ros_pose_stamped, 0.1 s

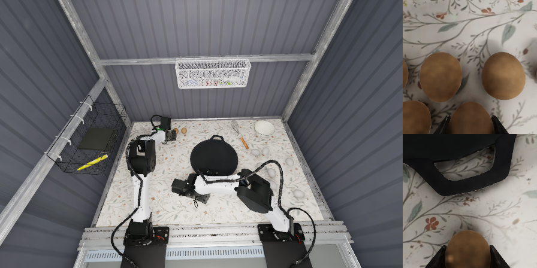R 185 47 26, 30 -19 -94, -51 -86 1, 41. L 583 254 26, 60 0 -80, -1 -100 0, 41. Camera -132 45 890, 64 0 -77, -2 -100 -2
right_pose: {position: {x: 0.1851, y: 0.0471, z: 0.0257}, orientation: {x: 0.950, y: -0.256, z: 0.170, w: 0.053}}
right_gripper: {position: 0.0409}
left_pose: {position: {x: 0.5828, y: 0.2539, z: 0.0264}, orientation: {x: -0.950, y: 0.003, z: -0.314, w: 0.001}}
left_gripper: {position: 0.0406}

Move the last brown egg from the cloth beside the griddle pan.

right_pose: {position: {x: 0.1850, y: 0.0473, z: 0.0257}, orientation: {x: 0.950, y: -0.256, z: 0.171, w: 0.053}}
right_gripper: {position: 0.0393}
left_gripper: {position: 0.0384}
